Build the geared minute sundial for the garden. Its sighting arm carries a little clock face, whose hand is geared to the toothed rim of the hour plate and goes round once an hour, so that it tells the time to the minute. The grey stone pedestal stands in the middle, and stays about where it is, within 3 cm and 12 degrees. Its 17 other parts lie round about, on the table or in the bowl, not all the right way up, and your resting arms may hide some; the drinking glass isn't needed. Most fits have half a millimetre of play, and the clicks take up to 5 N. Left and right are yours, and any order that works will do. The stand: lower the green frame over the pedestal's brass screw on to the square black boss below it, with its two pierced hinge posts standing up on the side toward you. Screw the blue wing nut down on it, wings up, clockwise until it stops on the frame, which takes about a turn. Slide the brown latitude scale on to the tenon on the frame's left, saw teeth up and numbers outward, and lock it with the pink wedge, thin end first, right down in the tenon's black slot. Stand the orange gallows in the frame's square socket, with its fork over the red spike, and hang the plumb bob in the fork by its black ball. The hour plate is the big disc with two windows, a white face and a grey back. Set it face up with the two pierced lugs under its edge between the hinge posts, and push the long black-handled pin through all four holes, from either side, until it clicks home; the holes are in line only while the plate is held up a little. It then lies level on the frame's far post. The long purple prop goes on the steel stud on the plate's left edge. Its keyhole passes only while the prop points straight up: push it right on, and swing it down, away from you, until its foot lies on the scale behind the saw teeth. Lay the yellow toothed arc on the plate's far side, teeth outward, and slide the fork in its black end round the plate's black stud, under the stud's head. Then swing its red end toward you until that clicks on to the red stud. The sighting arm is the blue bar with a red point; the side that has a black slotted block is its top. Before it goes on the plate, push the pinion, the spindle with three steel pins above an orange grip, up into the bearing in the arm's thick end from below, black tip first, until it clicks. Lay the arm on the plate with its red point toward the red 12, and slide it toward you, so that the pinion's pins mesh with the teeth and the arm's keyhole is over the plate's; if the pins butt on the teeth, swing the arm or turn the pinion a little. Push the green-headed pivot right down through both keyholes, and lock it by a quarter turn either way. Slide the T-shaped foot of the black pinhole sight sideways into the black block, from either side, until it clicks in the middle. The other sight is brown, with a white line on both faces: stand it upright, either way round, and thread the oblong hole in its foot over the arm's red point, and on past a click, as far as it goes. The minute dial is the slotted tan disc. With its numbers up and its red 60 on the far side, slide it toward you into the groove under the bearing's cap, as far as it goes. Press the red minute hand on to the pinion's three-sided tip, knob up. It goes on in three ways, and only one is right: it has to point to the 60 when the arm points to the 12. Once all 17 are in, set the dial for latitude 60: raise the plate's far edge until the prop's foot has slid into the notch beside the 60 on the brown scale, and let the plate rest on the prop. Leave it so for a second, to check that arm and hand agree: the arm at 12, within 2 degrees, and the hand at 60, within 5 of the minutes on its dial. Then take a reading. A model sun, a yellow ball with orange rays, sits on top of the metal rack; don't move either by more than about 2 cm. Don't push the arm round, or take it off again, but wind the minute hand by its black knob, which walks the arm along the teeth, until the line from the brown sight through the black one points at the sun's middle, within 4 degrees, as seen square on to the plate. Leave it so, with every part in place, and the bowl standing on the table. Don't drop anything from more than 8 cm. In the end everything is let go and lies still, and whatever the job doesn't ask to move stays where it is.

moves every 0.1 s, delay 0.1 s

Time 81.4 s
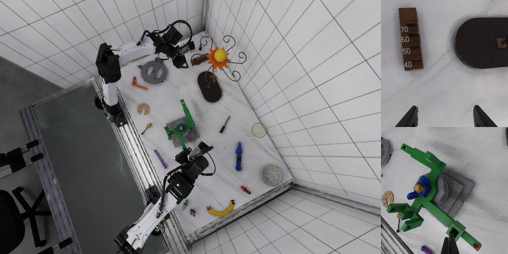C580 R501700257500576565579540453000 L495723388552585506530488405060

R504489490515479489500 L517520539508489504500
R505490488515477489500 L520522533507491504500
R506490485516475489500 L522522527507493503500
R508491481517475489500 L519518519506496502500
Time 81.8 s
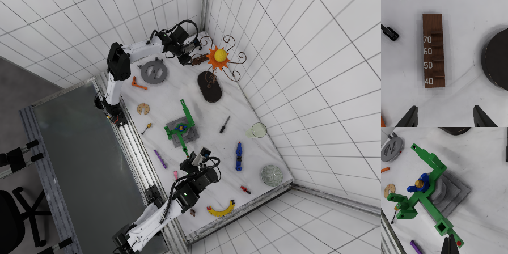C580 R506698251496568574588538470000 L501730399548586515538495408060

R508491481517475489500 L513514511504497501500
R502489491514479491500 L509506504503499501500
R500487493514480491500 L509504503503499500500
R499488493513482492500 L508504504503499501500
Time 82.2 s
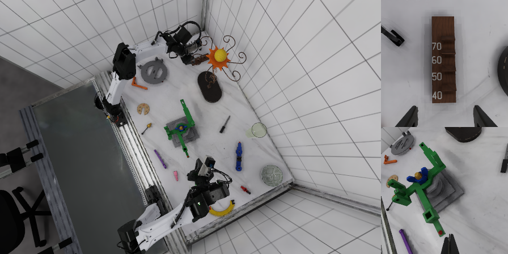C580 R511698245488560579594533489000 L503733401547587517540497408060

R501491492512485493500 L506508503
R502494492510488495500 L505508502
R500495495509490496500 L503507500
R501495497507493497500 L504505500
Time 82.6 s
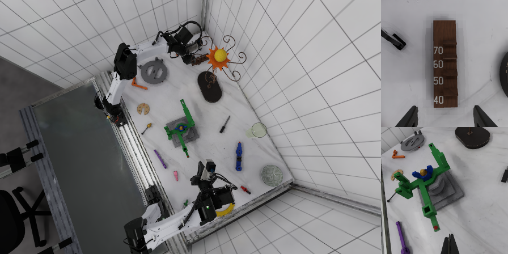C580 R513697242483556581596529500000 L503734402546587518540498408060

R501495498506494497500 L504504500
R502495498506495497500 L504504500
R503496498506496498500 L504504500
R503497498506496499500 L504504500
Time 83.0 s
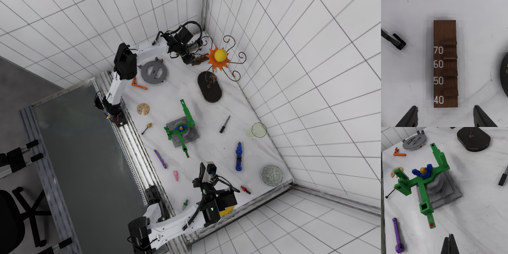C580 R515697240483555582597525503000 L503734402546587518540498408060

R501496500505496500500 L504505500
R499495502505497500500 L503504500
R497494503505497500500 L502503500
R497494503504498500500 L502503501
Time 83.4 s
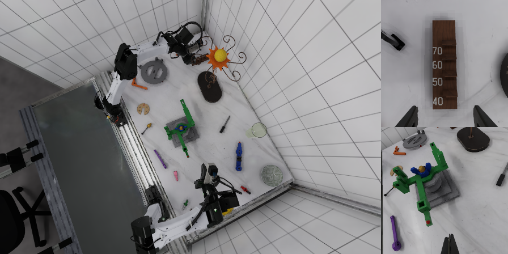C580 R516698240482554582597524505000 L504734402546587519540499408060

R497495502504498501500 L502503501
R497495502504498501500 L502503500
R497495502504498501500 L502503500
R497495503504499501500 L502503501
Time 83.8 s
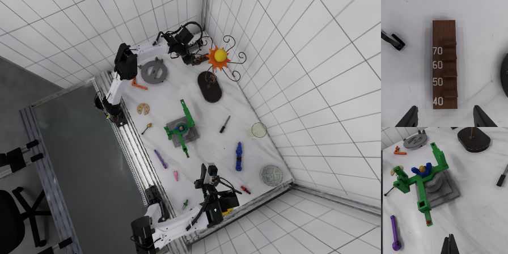C580 R516698240482554582597524506000 L504734402546587519540499408060

R498495503504499501500 L502503500
R498495503504499501500 L502503501
R498495503504499501500 L502503501
R498495503504499501500 L502503500
R498495503504499501500 L502503500
R498495502504499501500 L502503500
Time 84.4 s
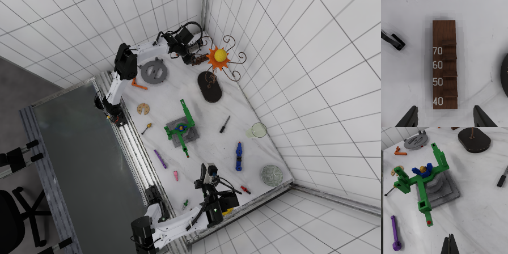C580 R516697240481553583597524506000 L504734402546587519540499408060

R498497502 L502503500
R499498501 L502503500
L502503500
L502502501
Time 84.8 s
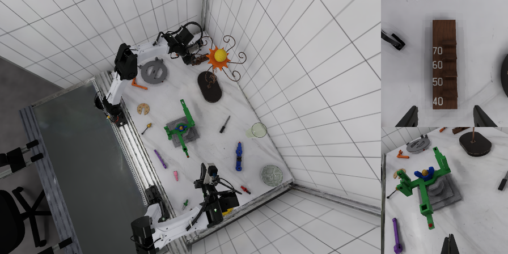C580 R516696240481551584597525507000 L504735401545587519540499408060

L501501501
L501499502
L501497502
L501497502
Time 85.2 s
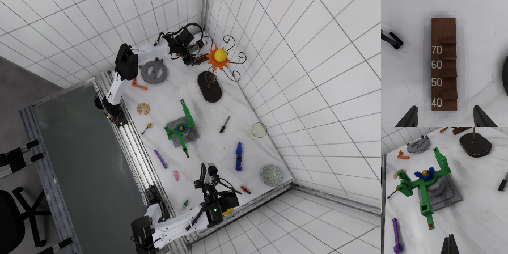C580 R516696240481551584597525507000 L504736401545587519540499409060

L501497502
L501498502
L501498501
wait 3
L504504503
L507509505501500499500
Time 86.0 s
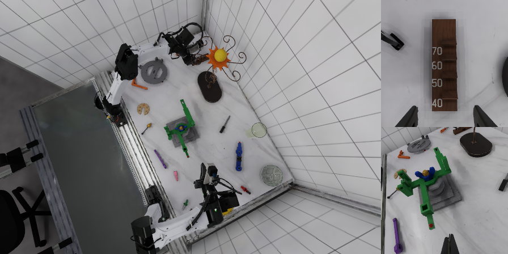C580 R516696240480551584597525508000 L504735402545587519540499409060

L509514506
L508516504
L508514503
L507509502
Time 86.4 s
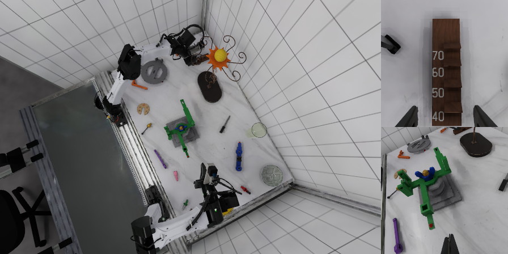C580 R516696240480551584597525508000 L506741403545587519540500409060

L507505502
L506504502
L506505503
L505505502
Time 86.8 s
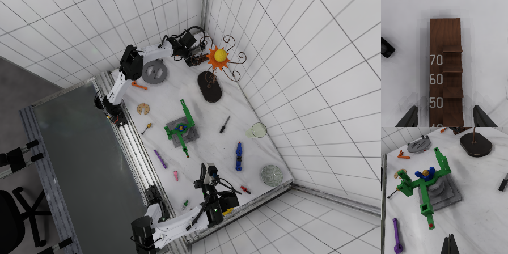C580 R516696240480551584597525508000 L508743404546587520540500409060

L504506501
L503505500
L503503500
L502501500
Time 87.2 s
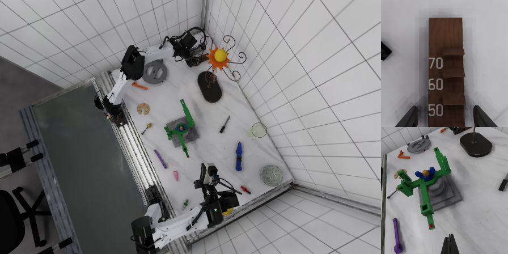C580 R516696240480551584597525508000 L509745404545587520540500409060

hold
hold
L501500500500500500460
L501500500500500500460
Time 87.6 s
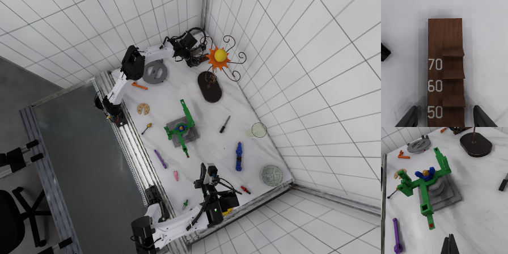C580 R516696240480551584597525508000 L509745404546587520540500409041

L501500500500500500460
L501500500499500500467
L501500500499500500467
L500500499499500501467
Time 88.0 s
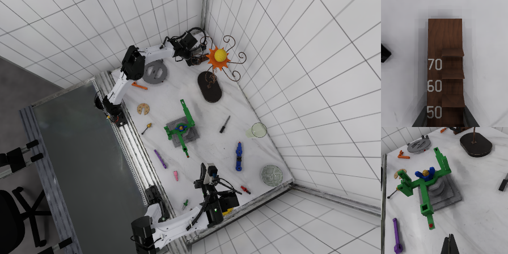C580 R516696240480551584597525508000 L510745405546586520541500409034

L498500498
L498500498
L498500498
L498500498
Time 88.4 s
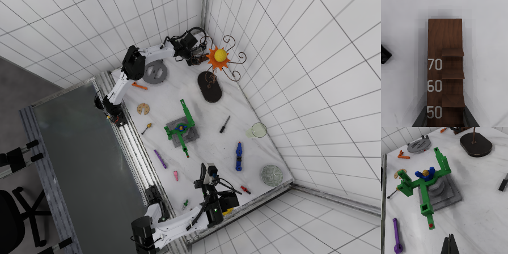C580 R516696240480551584597525508000 L510745405546587520541500409034

L498500498
L498500498
L499500498
hold
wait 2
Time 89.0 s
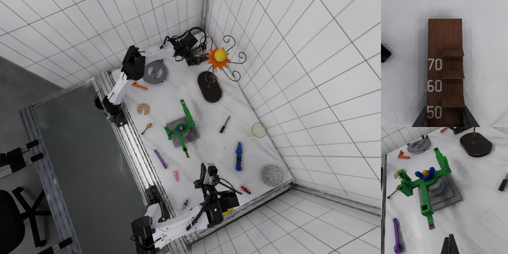C580 R516696240480551584597525508000 L509745404545587520541500409034

hold
L500484500501500499490
L500467501
L496461491502499497490
L493457482504499495490
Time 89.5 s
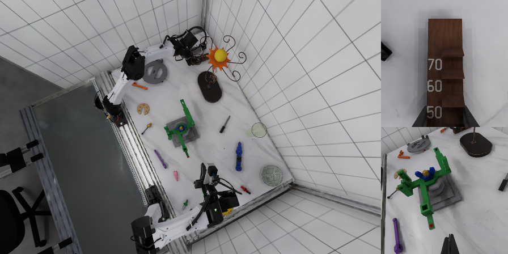C580 R516696240480551584597525508000 L509742404545587519541499409034

L484463469503499495490
L485460465504499494490
L490457471506499491490
L490460473506498491490
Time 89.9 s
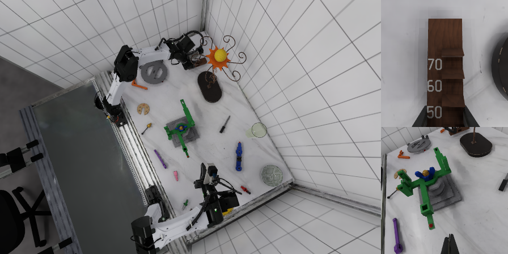C580 R516696240480551584597525508000 L502738391542589518540499409034

L487465473505498492490
L485470471504498494490
L484472469504498494490
L483472467504498494490
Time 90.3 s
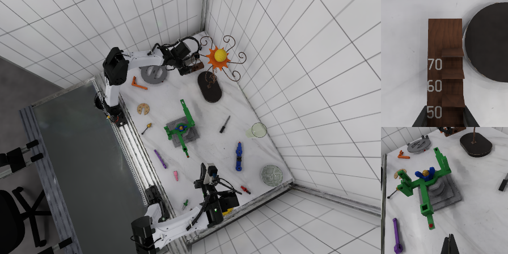C580 R516696240480551584597525508000 L497734379544588518540499409034

L483473467504498494490
L483474468504498494490
L483475468503497494490
L481478468503497494490
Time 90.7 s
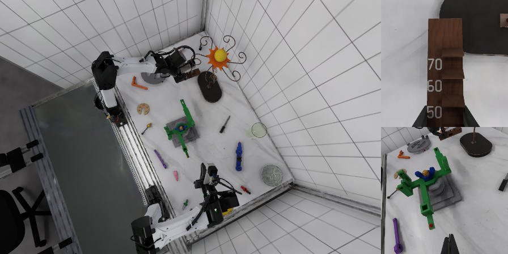C580 R516696240480551584597525508000 L490731366544588518540499408034

L481479468503497495490
L481480467503497495490
L481481469503497495490
L479484468502497496490
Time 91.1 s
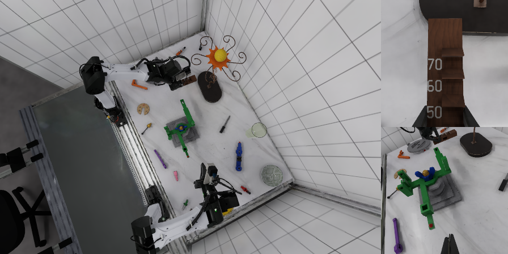C580 R516696240480551584597525508000 L485728353545588518540499408034

L478486468502496497490
L479487470502496497490
L482490480501496498490
L485493485501497498490
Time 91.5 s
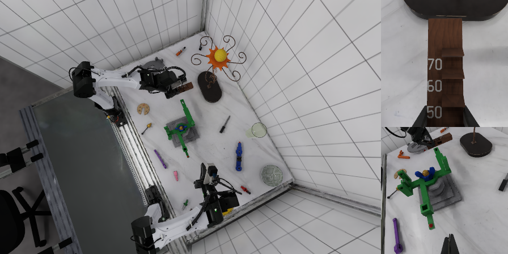C580 R516696240480551584597525508000 L480725341546587518539499408034

L487494487501497499490
L487495486502498499490
L489494485
L489494491502498498490
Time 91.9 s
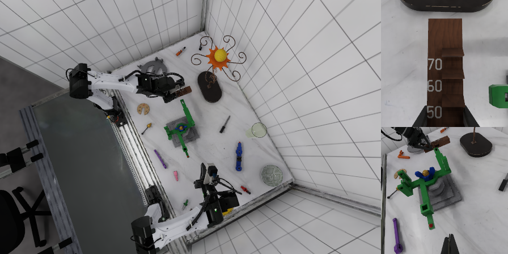C580 R516696240480551584597525508000 L478725336545587518539499408034

L493494496502498498490
L496494499502498498490
L499494499
L499494500
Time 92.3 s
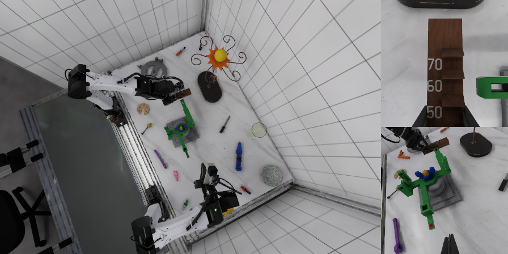C580 R516696240480551584597525508000 L478725334545587518539499408035

L500494499501499499490
L500494498
L501494498
L501494500
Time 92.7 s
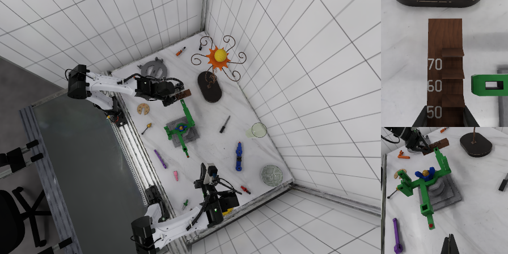C580 R516696240480551584597525508000 L478725332545587518539498408035

L500495502
L500495504
L500495504
L501495504
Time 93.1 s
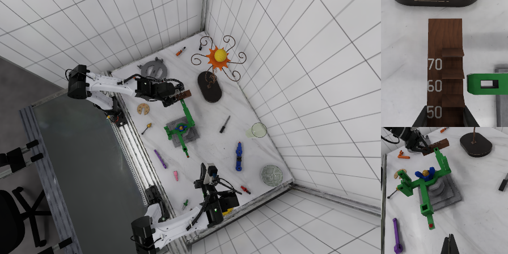C580 R516696240480551584597525508000 L478725332545588518539499408035

L500495504
L501494504
L501494504502499498490
L501494504502499498490
L500495504502499498490
L500494504502499498490
L500494504502499498490
L500495504502499498490
L500495504502499498490
L500495504502499498490
L500495504502499498490
L500495504502499498490
L500495503
L501495502
L501495502
L501495501
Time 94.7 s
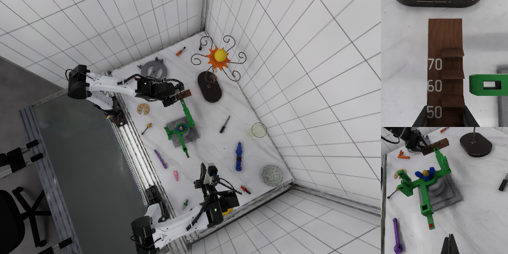C580 R516696240480551584597525508000 L478725332545587519540500408035

L501495501
L501495501
L501495501
L501495501
L500495499501500497490
L499494498502499496490
L500496496501500497490
L501499495500500500490
L500502497
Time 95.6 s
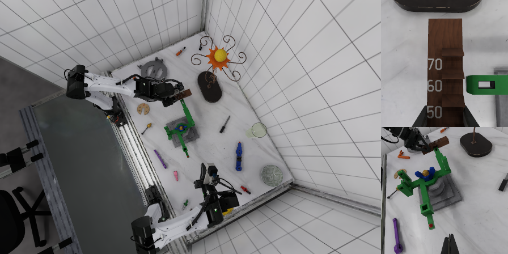C580 R516696240480551584597525508000 L479723332547586520540500408035

L500502498
L500502499
L500502499
L500502499
L500502499
L500503499
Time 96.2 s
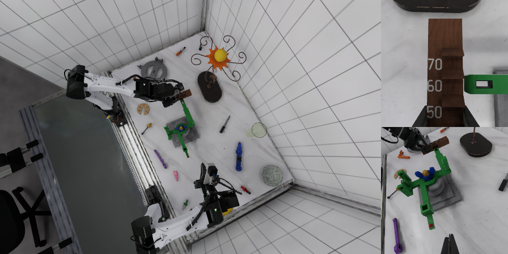C580 R516696240480551584597525508000 L479723331547586520540500408035

L499503499
L499503500
hold
hold
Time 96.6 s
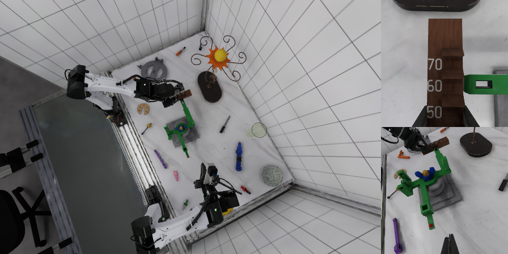C580 R516696240480551584597525508000 L479724331546586520540500408035

hold
L499502500
L499502500
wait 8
L499502499
L499503498501499501490
L499503497
L499503496
L501499497500500499490
L503496498
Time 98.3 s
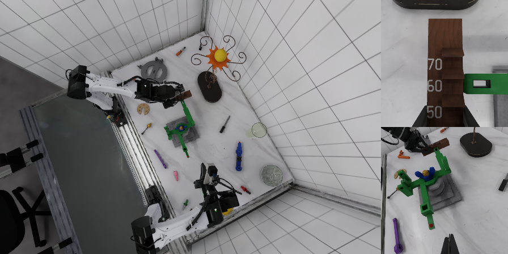C580 R516696240480551584597525508000 L479724330546587521540501408035

L503496499
L504496498
L504496497
L504496497
L503496496
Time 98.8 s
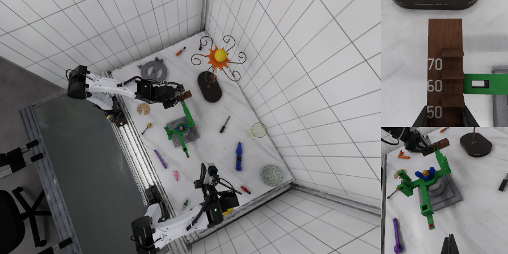C580 R516696240480550584597525508000 L479724330546586521541501409035

L504496494
L505496492
L505496491
L506497490
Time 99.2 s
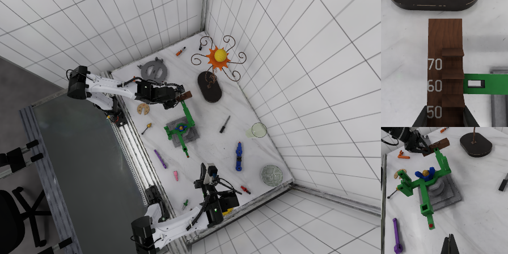C580 R516696240480550584597525508000 L479724329545586522541502409035

L507497487
L506497489
L506497490
L505497491
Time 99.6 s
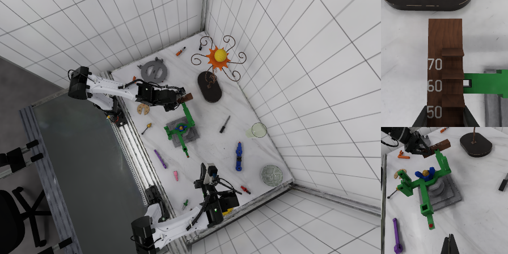C580 R516696240480550584597525508000 L481724325546586521540501408035

L505497492
L505497492
L505497492
L504497493
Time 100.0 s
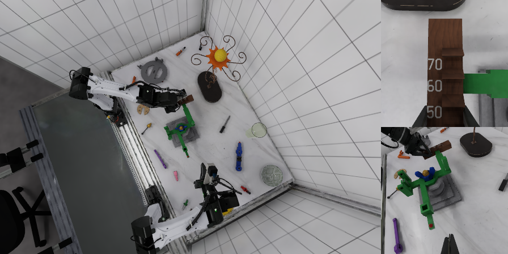C580 R516696240480550584597525508000 L482724323546586521540501408035

L504497492
L504497492
L505497492
L505497492
